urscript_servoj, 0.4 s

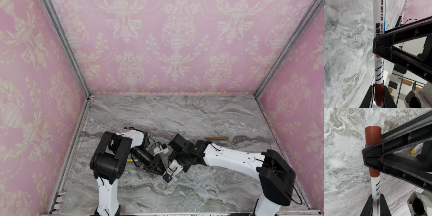R joints 54 104 72 -36 -1 -88, 240 34 65, 20 32 -93, 57 73 38, 9. L joints -20 114 63 -68 62 30, 189 80 65, -51 -75 -42, -18 -38 91, 13. Camera -93 111 891, 63 -3 -78, -2 -100 2
servoj([0.9455, 1.8227, 1.2614, -0.6209, -0.0210, -1.5366]) # right
rq_move(230) # right
servoj([-0.3413, 1.9947, 1.0993, -1.1925, 1.0805, 0.5179]) # left
rq_move(219) # left

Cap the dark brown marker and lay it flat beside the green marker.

servoj([0.9578, 1.7976, 1.2614, -0.6122, 0.0410, -1.5494]) # right
rq_move(247) # right
servoj([-0.3322, 2.0375, 1.1524, -1.3301, 1.0482, 0.7095]) # left
rq_move(239) # left
